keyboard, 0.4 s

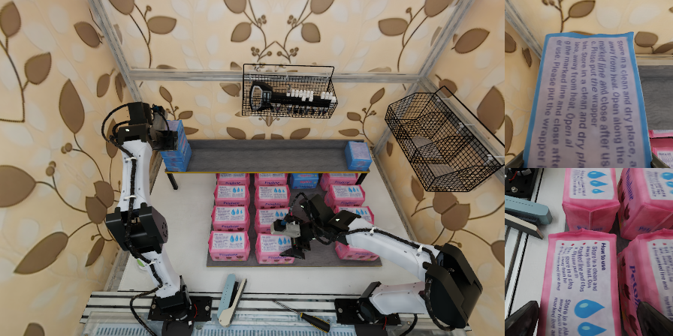R 104 764 310, -69 72 1, 0 -1 100, 92. L -314 578 611, 1 73 69, 100 0 -2, 71. Camera 882, 0 77 64, 100 0 0

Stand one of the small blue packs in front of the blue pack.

R> r10 w2 k1 e1 j1 L> d1 x41
